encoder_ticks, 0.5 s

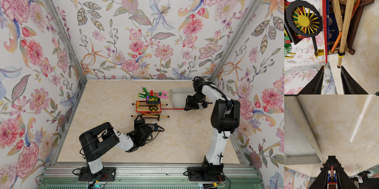R joints -1 120 97 -67 -16 90, 401 -266 71, 0 28 -96, -100 1 0, 15. L joints -58 101 33 38 -56 62, 309 72 88, 96 3 -28, -28 -3 -96, 39. Camera -137 60 876, 64 -1 -77, 0 -100 1
2038,3413,3155,1282,1866,3067,15,1387,3198,2419,2475,1410,2757,39

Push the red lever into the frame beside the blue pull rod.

2060,3412,3151,1290,1872,3090,0,1387,3198,2419,2475,1410,2757,40
